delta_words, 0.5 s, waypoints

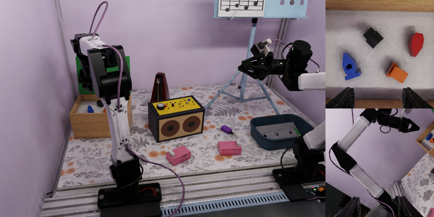R 290 343 859, -100 -4 -4, -6 78 62, 30. L -266 477 934, -2 91 42, 100 -1 7, 39. Camera 688, 0 52 85, 100 -1 0

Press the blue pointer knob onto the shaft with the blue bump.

R right 0 open 1 L left 34 down 44 away 14 tipnear 16 ccw 13 tipright 4 close 1
